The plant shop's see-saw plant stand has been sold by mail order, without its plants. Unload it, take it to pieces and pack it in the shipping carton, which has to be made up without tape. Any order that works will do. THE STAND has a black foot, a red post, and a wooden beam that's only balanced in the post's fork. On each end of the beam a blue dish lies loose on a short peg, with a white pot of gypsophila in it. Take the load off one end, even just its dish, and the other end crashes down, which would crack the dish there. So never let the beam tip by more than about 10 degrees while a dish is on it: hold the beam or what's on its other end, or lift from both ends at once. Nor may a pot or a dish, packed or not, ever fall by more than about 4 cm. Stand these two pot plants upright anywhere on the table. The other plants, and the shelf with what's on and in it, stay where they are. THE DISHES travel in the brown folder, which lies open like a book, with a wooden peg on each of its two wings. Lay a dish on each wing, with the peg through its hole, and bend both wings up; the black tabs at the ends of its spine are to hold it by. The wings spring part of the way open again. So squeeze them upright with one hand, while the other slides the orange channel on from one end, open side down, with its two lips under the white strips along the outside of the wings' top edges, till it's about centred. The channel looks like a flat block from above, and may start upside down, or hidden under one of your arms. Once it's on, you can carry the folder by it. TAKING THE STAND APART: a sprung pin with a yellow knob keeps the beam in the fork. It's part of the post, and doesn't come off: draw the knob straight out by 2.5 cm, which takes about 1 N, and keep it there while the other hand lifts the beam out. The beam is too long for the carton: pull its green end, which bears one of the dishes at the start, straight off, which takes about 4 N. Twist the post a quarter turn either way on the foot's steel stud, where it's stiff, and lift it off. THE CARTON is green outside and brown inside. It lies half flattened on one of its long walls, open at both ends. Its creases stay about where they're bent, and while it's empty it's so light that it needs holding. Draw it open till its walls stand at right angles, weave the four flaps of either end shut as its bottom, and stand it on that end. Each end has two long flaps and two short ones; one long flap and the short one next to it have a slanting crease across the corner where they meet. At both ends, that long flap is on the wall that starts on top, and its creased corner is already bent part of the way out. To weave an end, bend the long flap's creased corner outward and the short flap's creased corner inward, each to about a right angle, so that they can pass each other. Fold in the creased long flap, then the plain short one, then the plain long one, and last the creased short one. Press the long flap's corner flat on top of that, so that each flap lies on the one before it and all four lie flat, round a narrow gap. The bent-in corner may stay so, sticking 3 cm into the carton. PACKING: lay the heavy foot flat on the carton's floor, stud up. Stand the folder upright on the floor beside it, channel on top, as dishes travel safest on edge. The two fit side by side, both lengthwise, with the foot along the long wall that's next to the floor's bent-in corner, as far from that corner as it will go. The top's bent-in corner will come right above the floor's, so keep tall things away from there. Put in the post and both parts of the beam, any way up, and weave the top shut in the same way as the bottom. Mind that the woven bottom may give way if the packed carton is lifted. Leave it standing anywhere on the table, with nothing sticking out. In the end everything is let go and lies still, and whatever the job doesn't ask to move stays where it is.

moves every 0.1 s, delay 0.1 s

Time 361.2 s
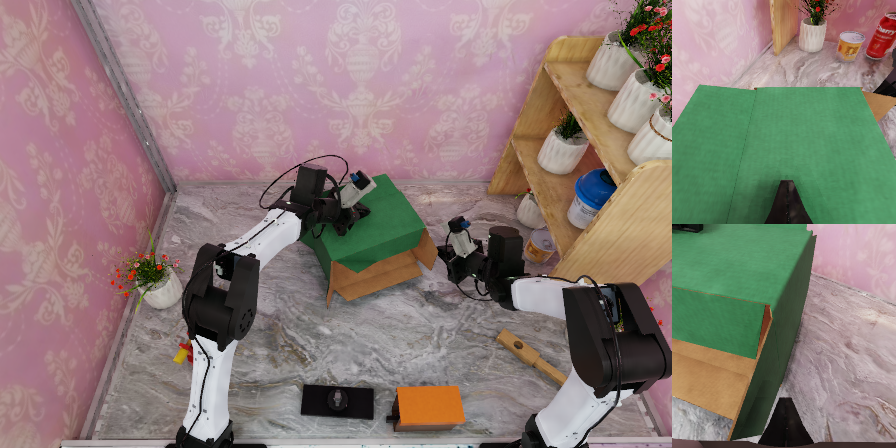C551 R559700391443548567577501564000 L521684409580546537541502409000

R471498491501485500500 L494532488487499505500
R468496499501481500500 L493531489487499505500
R465497505501477500500 L493532489487499505500
R469498513502479499500 L494532488487499505500
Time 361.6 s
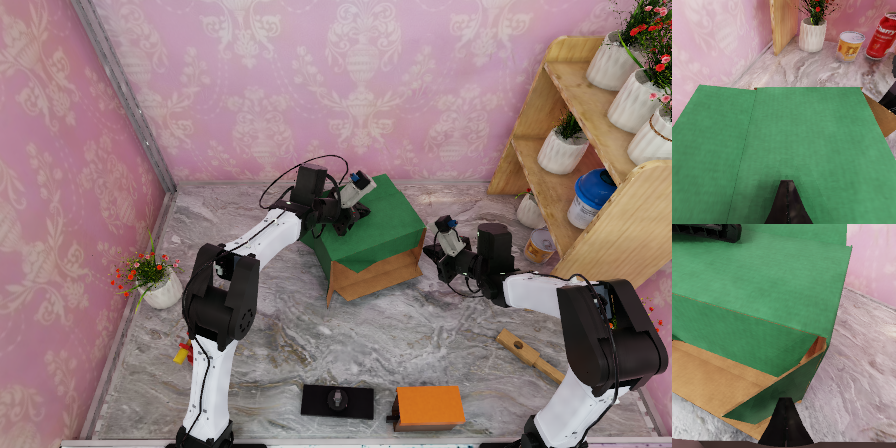C551 R552698393436547561569499573000 L521684409580546537541502409000

R475497517503482499500 L494531488487499505500
R481498509503486500500 L494532488487499505500
R486499501502490500500 L495532487487499505500
R490501494501492500500 L496532486487500505500
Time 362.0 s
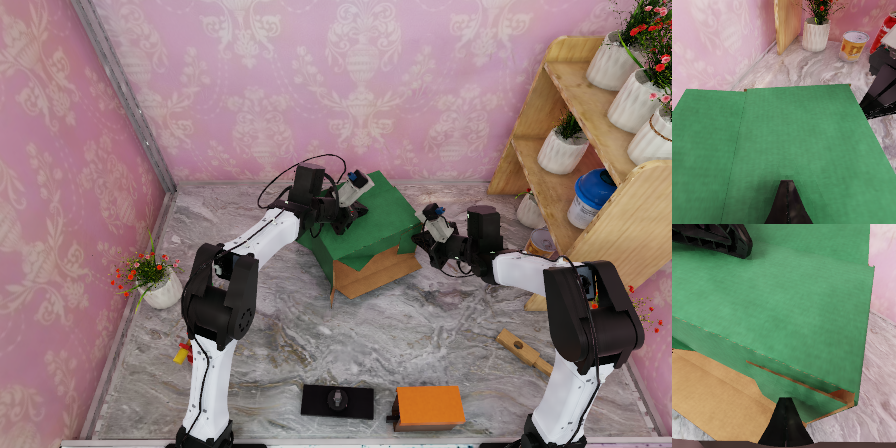C551 R548697399431546555561497579000 L519684410580546539542503409000

R492501494500494500500 L497532486487500505500
R494501493500495501500 L497532486487500505500
R495501492500495501500 L497532486487500505500
R501502478498495501500 L497532486487500504500
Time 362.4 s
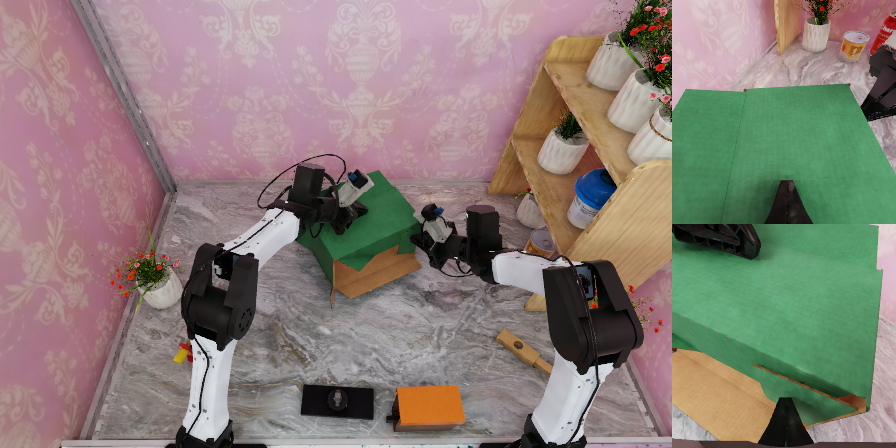C551 R547697398429546554559497581000 L519684410580546539542503409000

R507502465497494501500 L497532486487500505500
R508502464496495501500 L497532486487500505500
R506501462498500501500 L497532486487500505500
R505505463498505501500 L497532486487500505500
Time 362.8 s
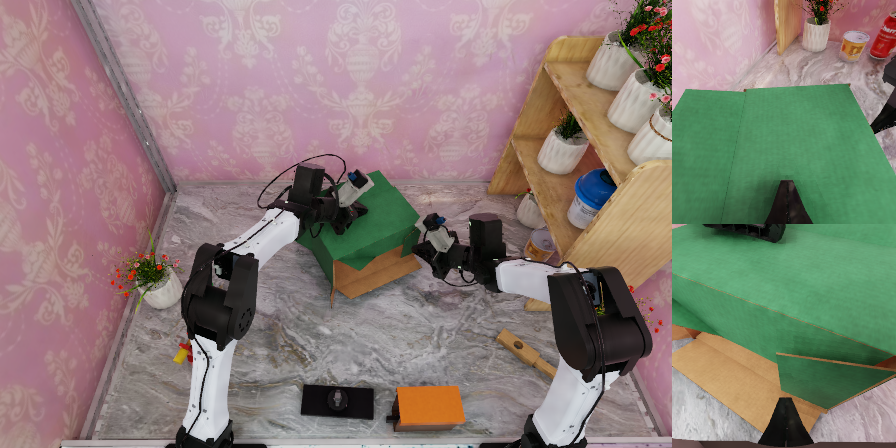C551 R547699391428547550557499582000 L519684410580546539542503409000

R499518461498513501500 L497532486487500505500
R493524469499520500500 L497532486487500505500
R490523477501523500500 L497532486487500505500
R494516487503525501500 L497532486487500505500
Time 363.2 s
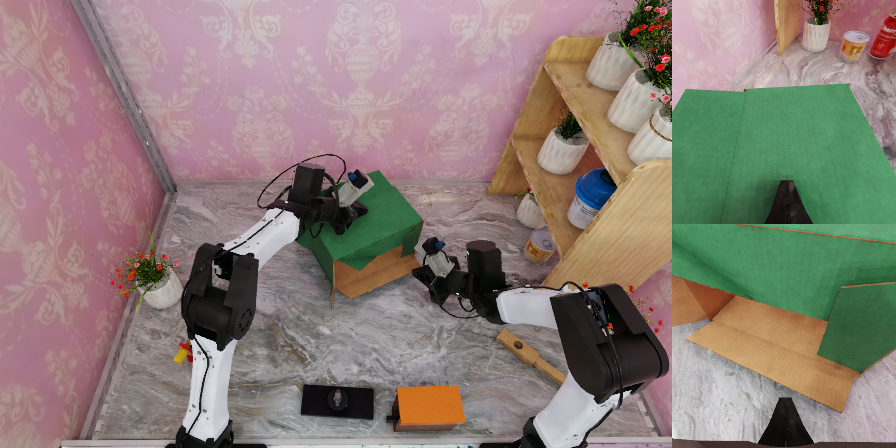C551 R544709376435552555566503575000 L519684410580546539542503409000

R501507496505524501500 L497532486487500505500
R506500503505519502500 L497532486487500505500
R507502502504517501500 L497532486487500505500
R507507498502515501500 L497532486487500505500
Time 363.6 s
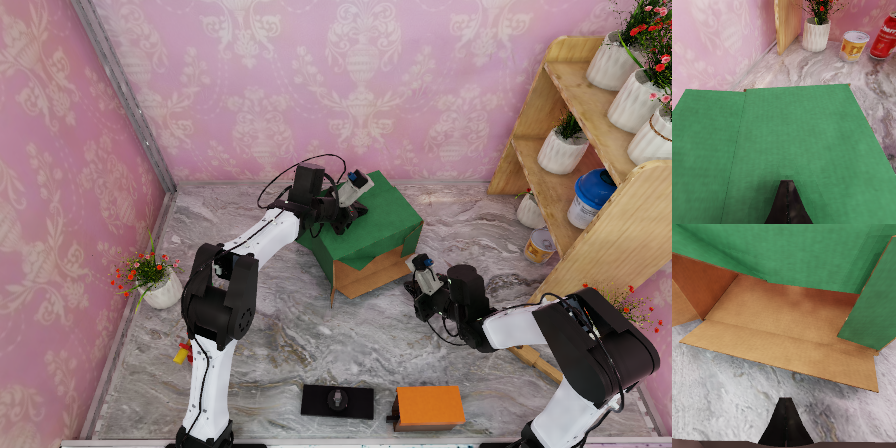C551 R543710375445549568578501563000 L519684410580546539542503409000

R505513493500513500500 L497532486487500505500
R504515491499510500500 L497532486487500505500
R506513493499510499500 L497532486487500505500
R506512494499509499500 L497532486487500505500
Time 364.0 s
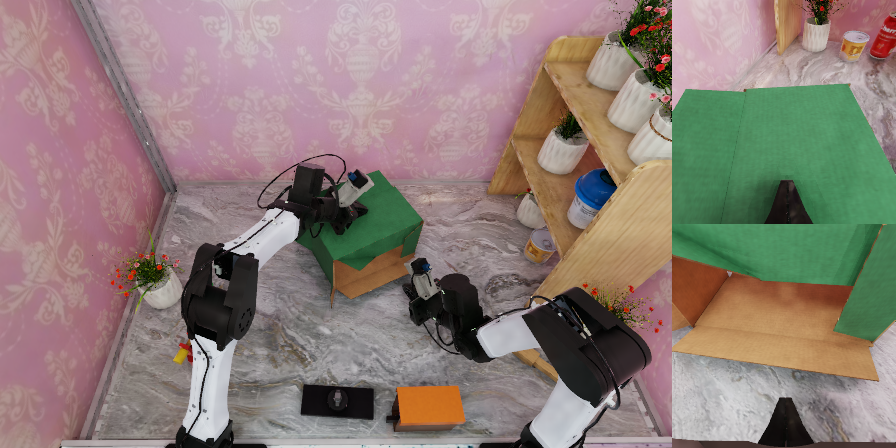C551 R542712373451548572583501556000 L519684410580546539542503409000

R505512493499509499500 L497532486487500505500
R505514492499508499500 L497532486487500505500
R506512493499506499500 L497532486487500505500
R507509495499505499500 L497532486487500505500
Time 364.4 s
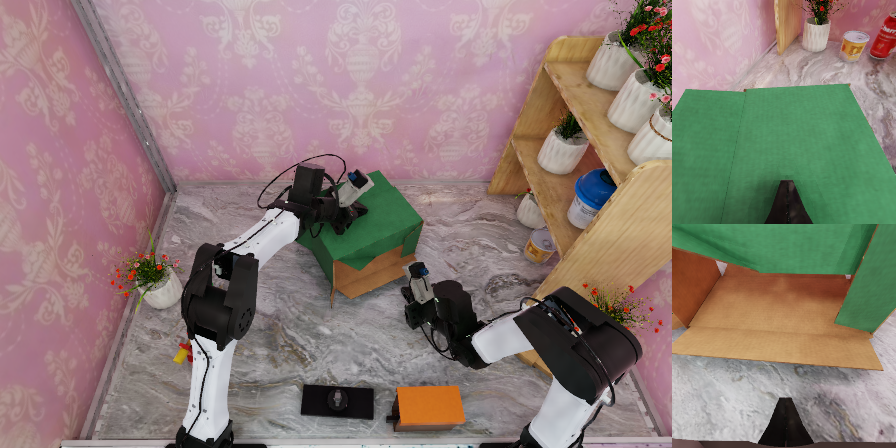C551 R541714372455548575586501551000 L519684410580546539542503409000

R508506496499504499500 L497532486487500505500
R507507496 L497532486487500505500
R506507495 L497532486487500505500
R505507495 L497532486487500505500
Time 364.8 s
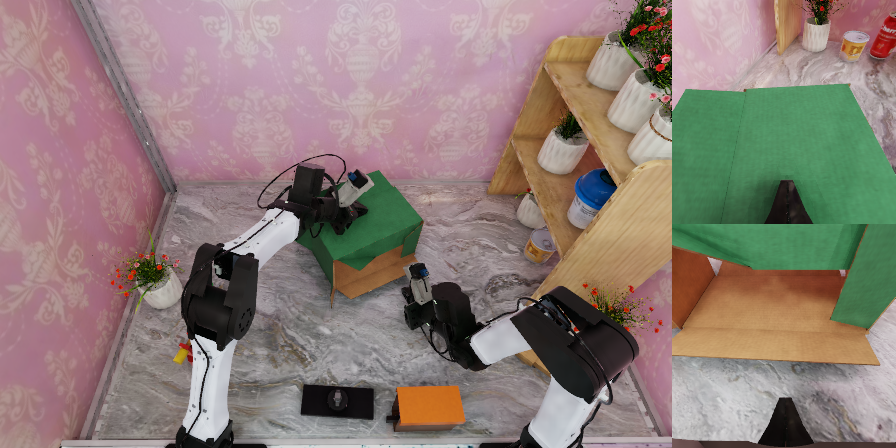C551 R541714372457548577588501548000 L519684410580546539542503409000

R505507494 L497532486487500504500
R505507494 L497532486487500505500
R505507494 L497532486487500505500
R505507494 L497532486487500505500
R505507494 L497532486487500505500
R504506495 L497532486487500504500
R502503498 L497532486487500505500
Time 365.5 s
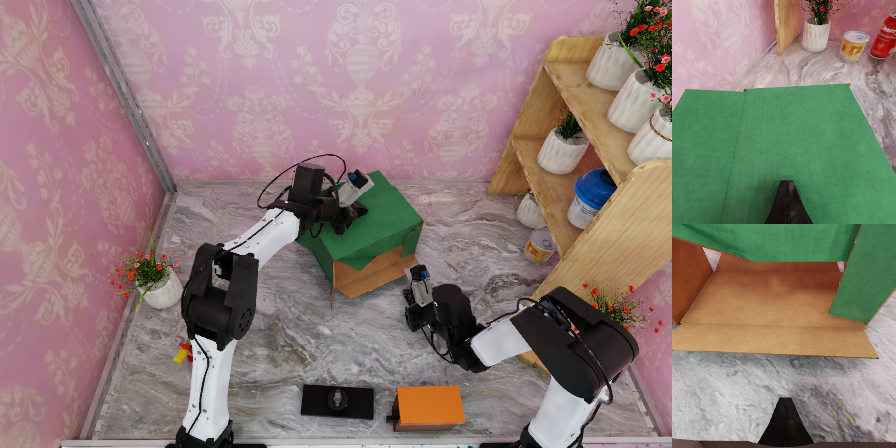C551 R542715371458549576588500548000 L519684410580546539542503409000

R501501500 L497532486487500505500
L497532486487500505500
L497532486487500504500
R500504508500498500500 L497532486487500505500
R499507516500497500500 L497532486487500505500
R497508523500495500500 L497532486487500505500
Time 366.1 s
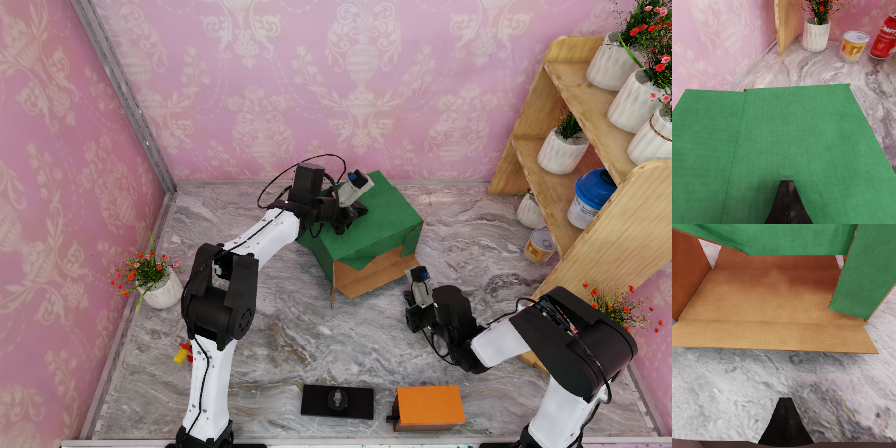C551 R543718371459551576588500547000 L519684410580546539542503409000

R494503529502494501500 L497532486487500505500
R490497529503494501500 L497532486487500505500
R486496528503494501500 L497532486487500505500
R485488525506495502500 L497532486487500505500
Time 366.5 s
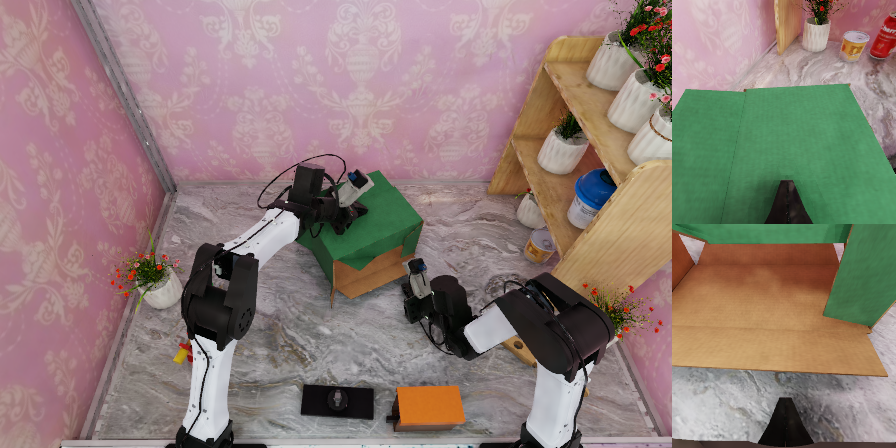C551 R542719379457550575587501549000 L519684410580546539542503409000

R485482524509496504500 L497532486487500505500
R487475524514497507500 L497532486487500505500
R485465529521498511500 L497532486487500505500
R483464534521498511500 L497532486487500505500
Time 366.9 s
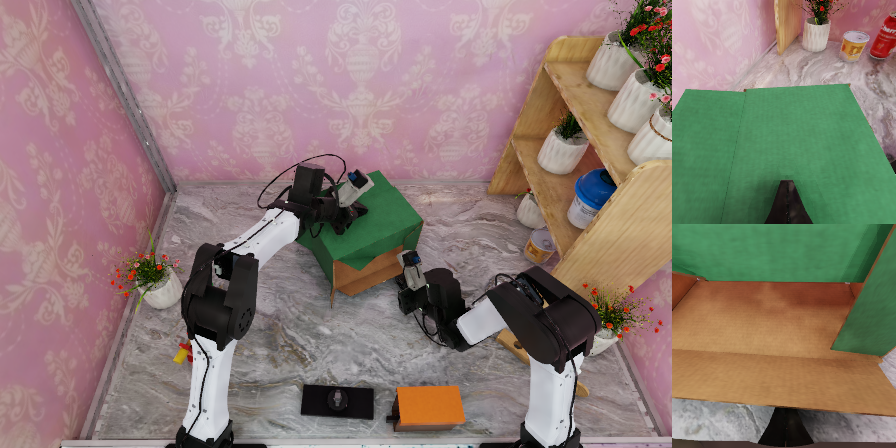C551 R538718384455545577586501550000 L519684410580546539542503409000

R482464538519498510500 L497532486487500505500
R486467531515498508500 L497532486487500505500
R490469523513499506500 L497532486487500504500
R494472516511499505500 L497532485487500504500
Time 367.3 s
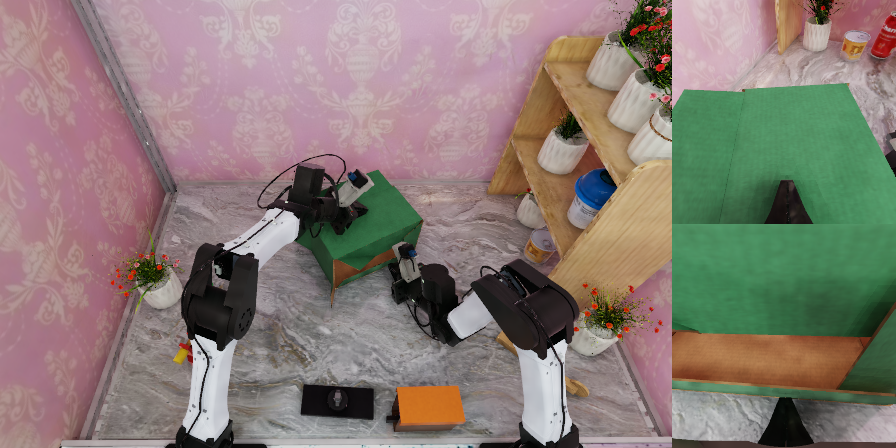C551 R535716391452534581586500551000 L519684410579547539543503410000

R494473515510499505500 L497532485487500505500
R494473514510499505500 L497532485487500505500
R494473514510499505500 L497532485487500505500
R500473503509498504500 L497532485486501504500
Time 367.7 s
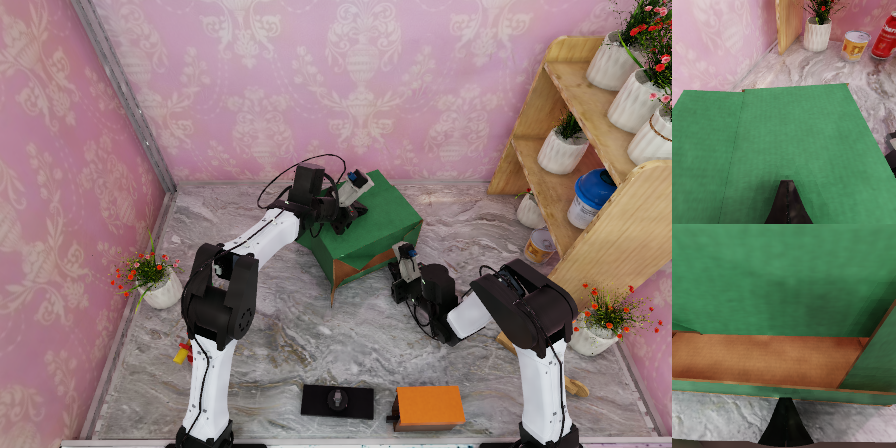C551 R535716391452534581586500551000 L519684410579546539543503410000

R506472491508498504500 L497532485486501504500
R511471477506498504500 L497532485487500504500
R515471468503499503500 L497532485487500505500
R510459466496500505514 L497532485487500505500
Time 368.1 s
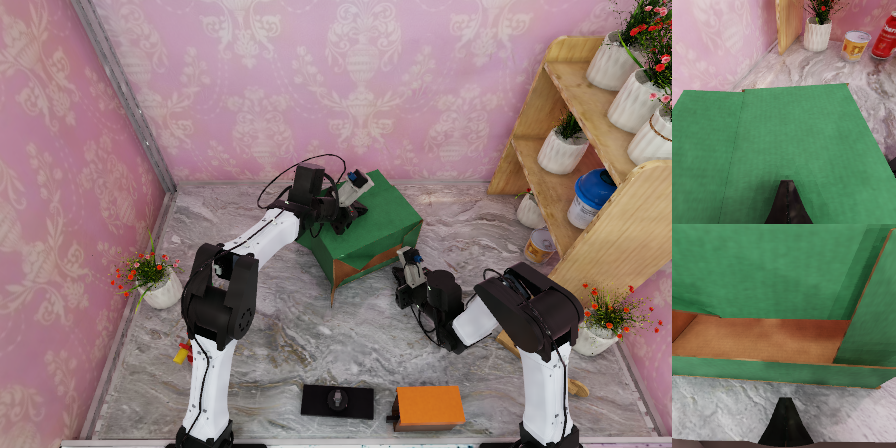C551 R538714386452533581586501551000 L519684410579546539543503410000

R503450465489502507505 L497532485486500505500
R493447466482504507505 L497532485486501504500
R484458463475505505500 L497532485486501504500
R476476465468508500511 L497532485486500505500
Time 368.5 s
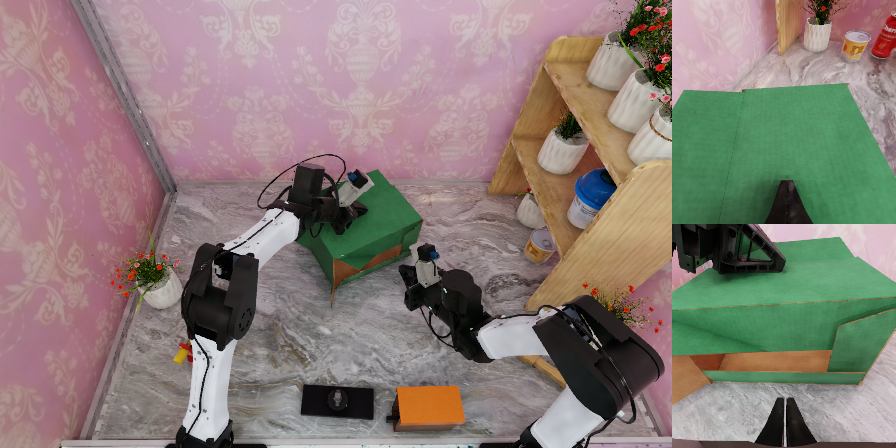C551 R537693376449531580586511550004 L519684410580546539543503410000

R471485469465511497508 L497532485486500505500
R473492474467512494512 L497532485486500505500
R479497478471513492509 L497532485486500505500
R484500481474514491505 L497532485486500504500
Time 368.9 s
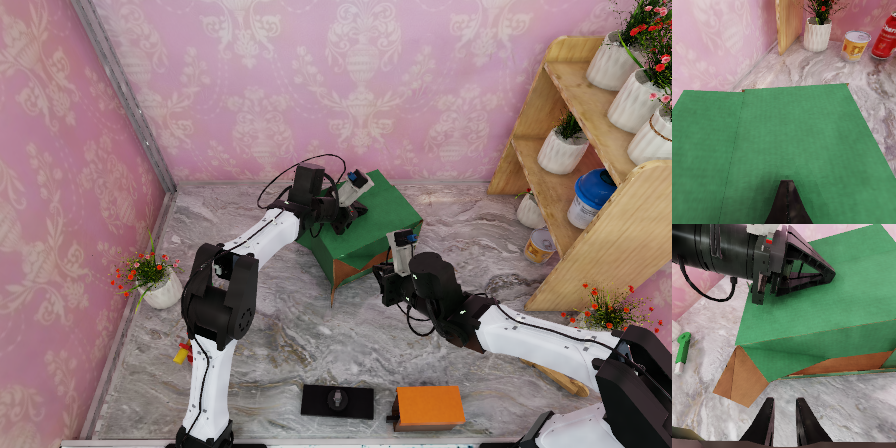C551 R520680367451550571587527541021 L519684410580546539543503410000

R494508487480511491500 L497532485486500504500
R490510488482511491510 L497532485487500505500
R487508490484512490510 L497532485487500505500
R479500492486512491505 L497532485487500505500
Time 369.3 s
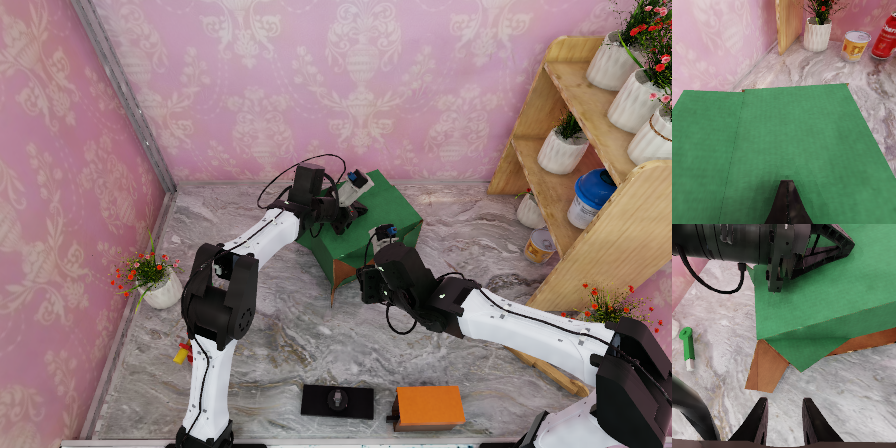C551 R513680364461565565592527528031 L519684410580546539543503410000

R482497491488510493500 L497532485486501504500
R493505492490510492500 L497532484486501504500
R499511494491510491500 L497532485486500504500
R499514495492509491500 L497532485486500505500
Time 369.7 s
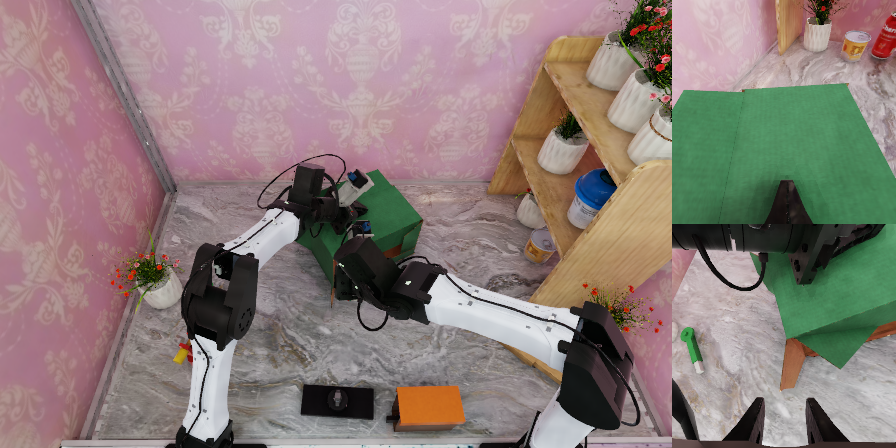C551 R504679362467571562594527520031 L519684410580546539543503410000

R499512495493508492500 L497532485487500505500
R501507496495507494500 L497532485487500505500
R502504498497506494500 L497532485486500505500
R502503498497505495500 L497531485486501504500
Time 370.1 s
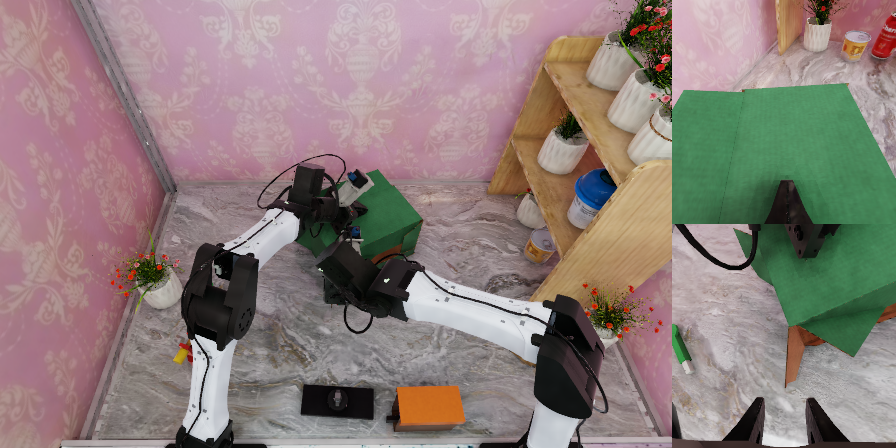C551 R501683361474576559596523513031 L519684410580546539543503410000

R500503498497505494500 L497532485486501504500
R500504498497505494500 L497532485486500505500
R502502499498503495500 L497532485486500505500
R505501499499502495500 L497532485486500505500
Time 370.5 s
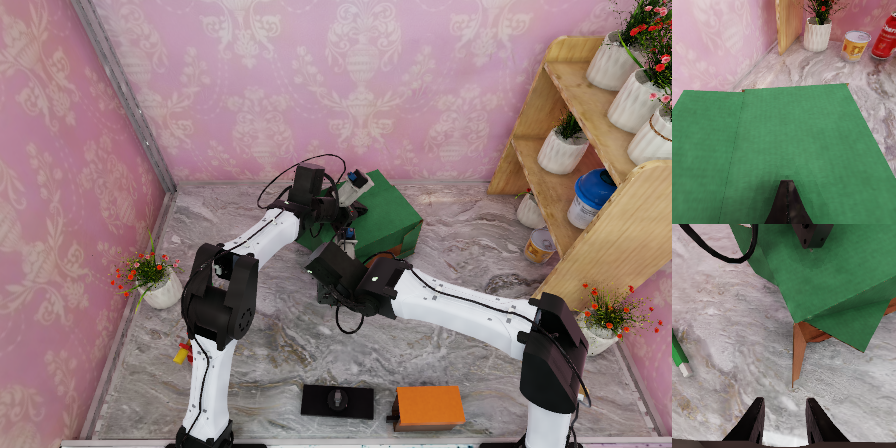C551 R499684360478578558597521509031 L519684410580546539543503410000

R507499499499502496500 L497532485486500505500
R506498500500502497500 L497532485486500505500
R506498500500501497500 L497532485486500504500
R505498501500501497500 L497532485486501504500
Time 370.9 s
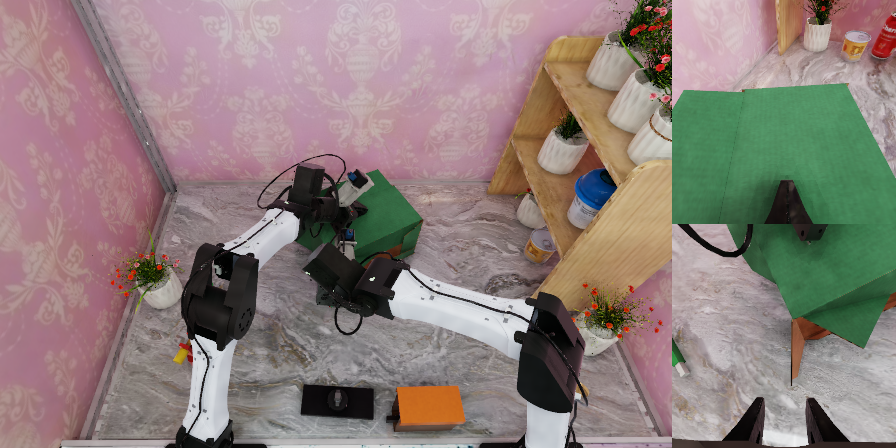C551 R499685360479579558598521507031 L519684410580546539543503410000

R505498500500501497500 L497532485487501505500
R505498500500501497500 L497532485487500505500
R505498500500501497500 L497532485486500505500
R505498500500501497500 L497532485486500505500
R505498500500501497500 L497532485486500505500
R504498501500500497500 L497532485486500504500
R503498501 L497532485486501504500
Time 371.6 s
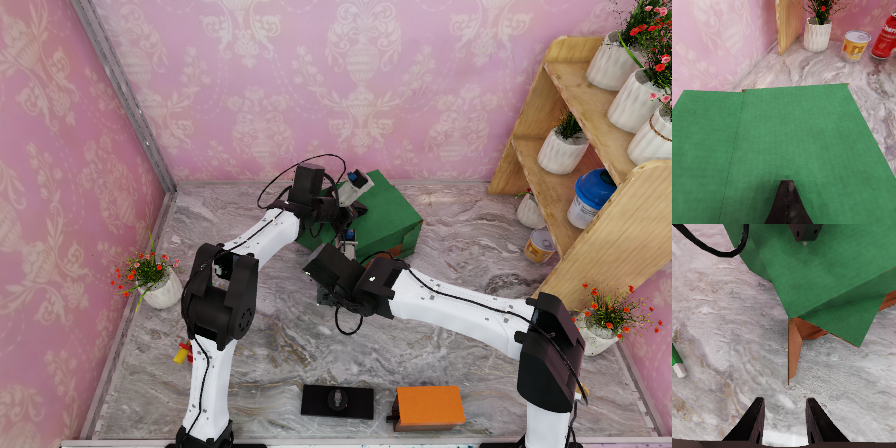C551 R500685360480579558598519507031 L519684410580546539543503410000

R502500501 L497532485486501505500
R502501500 L497532485487500505500
L497532485486500505500
L497532485486500505500
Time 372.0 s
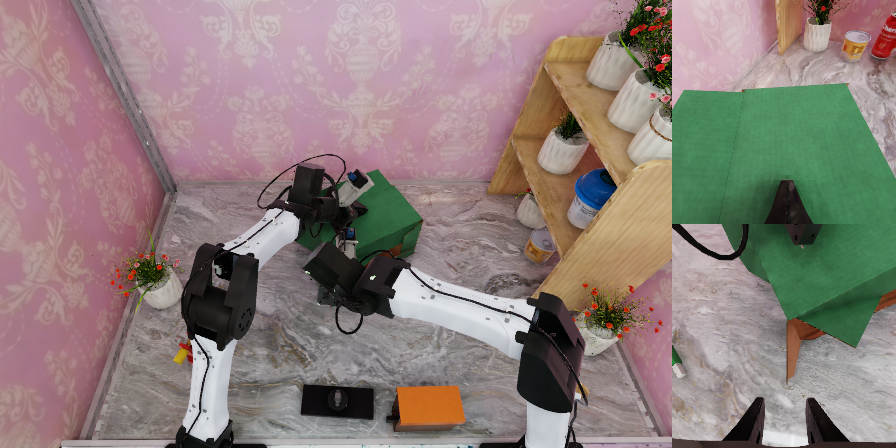C551 R501684360481579558598519506031 L519684410580546539543503410000

R500506503500501499500 L497532485487500504500
R500511505 L497532485486500504500
R499516508 L497532485486500505500
R498517511500501499500 L497532485487501505500
R499513510 L497532485487500505500
R499513510 L497532485486500505500
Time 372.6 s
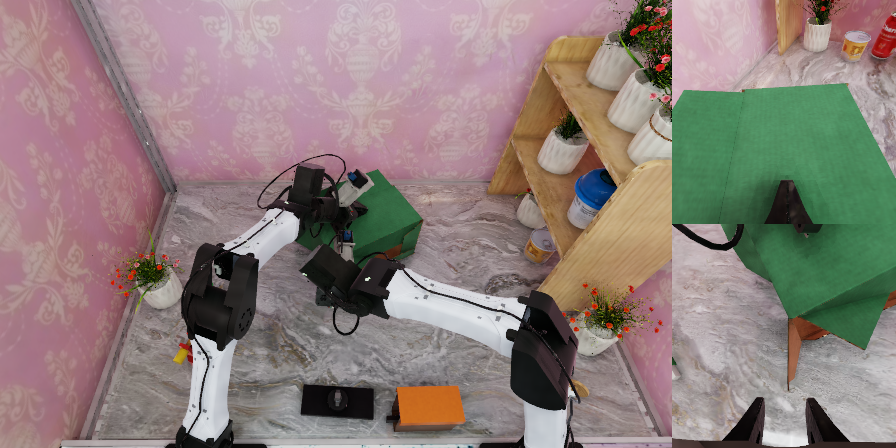C551 R499689361483580557598517506031 L519684410580546539543503410000

R500510511 L497532485486500505500
R499509511 L497532485486500504500
R499507509 L497532485486501504500
R499508508 L497532485486501505500
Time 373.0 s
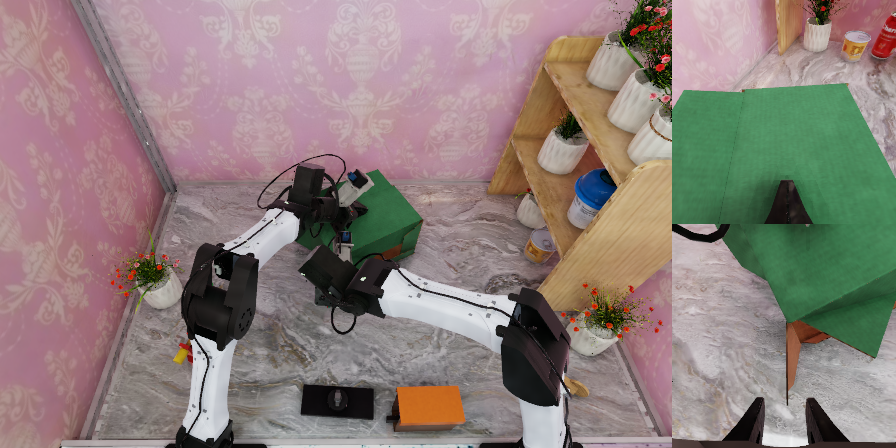C551 R499691363483580558598517505031 L519684410580546539543503410000

R499508509 L497532485487500505500
R500509510 L497532485486500505500
R500510510 L497532485486500505500
R500507508 L497532485486500505500
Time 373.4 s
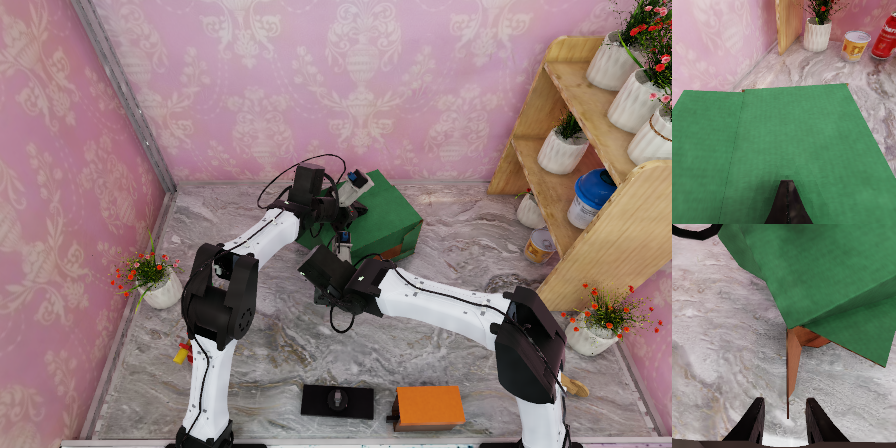C551 R499692364483580558598517505031 L519684410580546539543503410000

R499505505 L497532485486500505500
R499504504 L497532485486500504500
R500504503 L497532485486501504500
R500504503 L497532485486501505500
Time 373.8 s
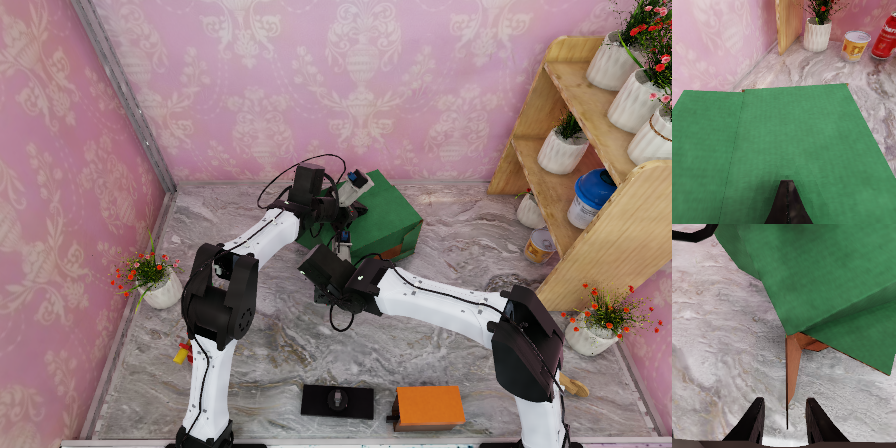C551 R499693365483580558598517505031 L519684410580546539543503410000

R500504503 L497532485487500505500
R500504503 L497532485486500505500
R501504503 L497532485486500505500
R501504503 L497532485486500505500
R501504503 L497532485486500505500
R500504503 L497532485486501504500
R501504503 L497532485486501504500
R501504502 L497532485486500505500
R500504501 L497532485486500505500
R500504501 L497532485486500505500
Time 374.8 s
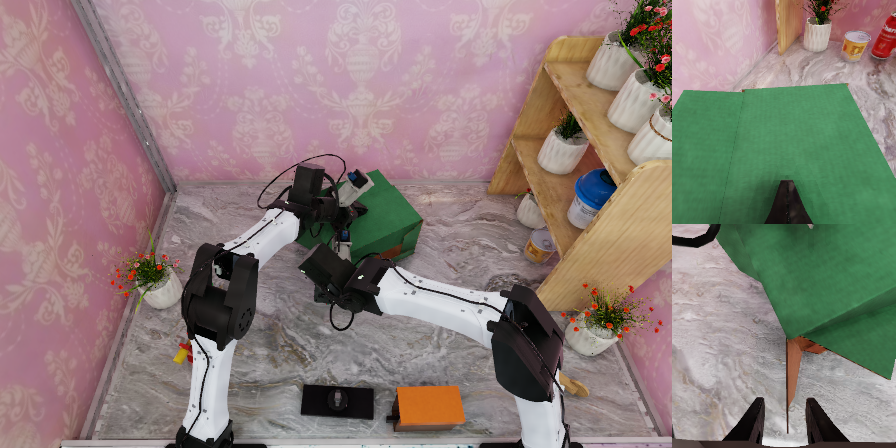C551 R499693366483579558598517505031 L519684410580546539543503410000

R500504501 L497532485486500505500
R500504501 L497532485486500505500
R500504501 L497532485486500504500
R500504500 L497532485486501504500
R500503500 L497532485486501505500
R500503499 L497532485487500505500
R500503499 L497532485486500505500
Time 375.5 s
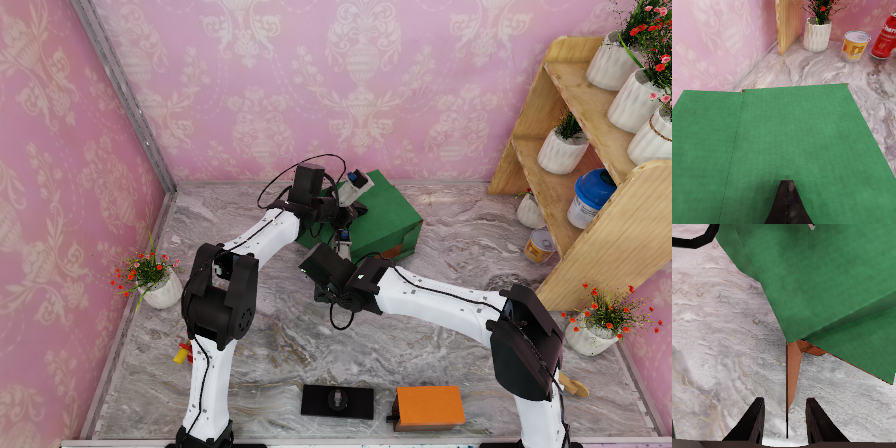C551 R498693366483579558598517506031 L519684410580546539543503410000

R501503499 L497532485486500505500
R501503498 L497532485486500505500
R501503498 L497532485486500504500
R501503498 L497532485486500504500
R501503498 L497532485486501505500
R501503498 L497532485487500505500
R501503498 L497532485487500505500
R501502499 L497532485486500505500
L497532485486500504500
L497532485486501504500
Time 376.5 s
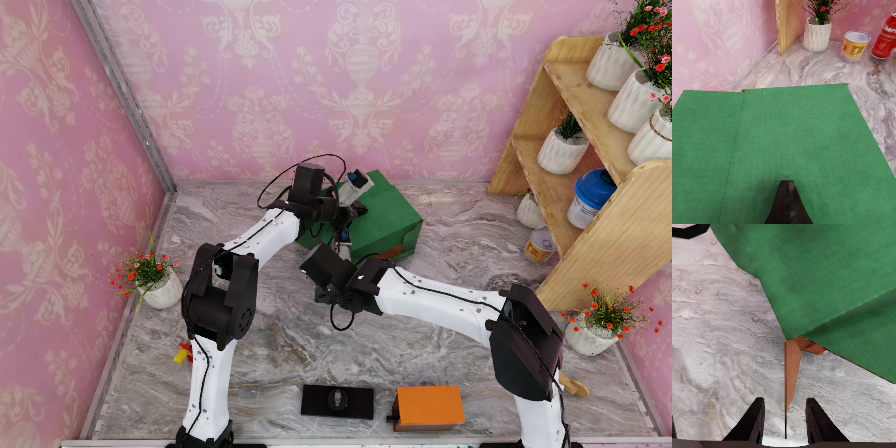C551 R499694366483580558598517506031 L519684410580546539543503410000

L497532485487501505500
R500499500500500500469 L497532485487500505500
R500500500500500500469 L497532485486500505500
R500499500500500500489 L497532485486500505500
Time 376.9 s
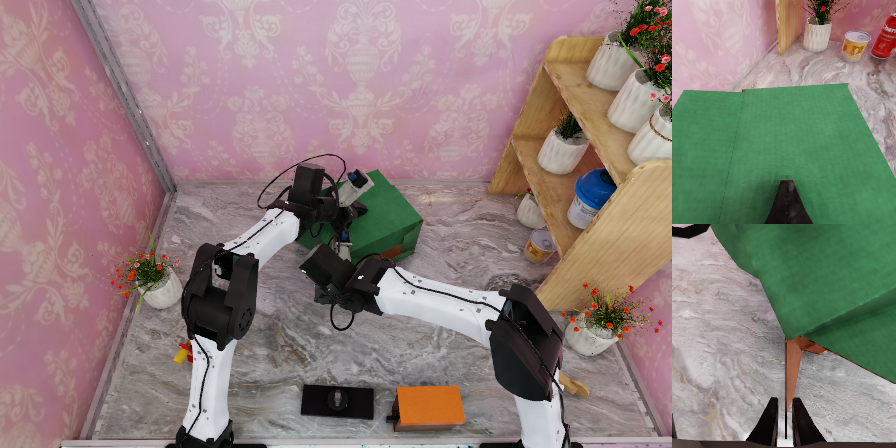C551 R499694366483580558598517506002 L519684410580546539543503410000

L497532485486500505500
L497532485486500504500
L497532485486500504500
L497532485487501505500
L497532485487500505500
L497532485487500505500
L497532485487500505500
L497532485486500504500
L497532485486501504500
L497531485487501504500
L497532485487500505500
R500500500502497507498 L497532485486500505500
R499500501504493514498 L497532485487500505500
R499500501505489520498 L497532485486500505500
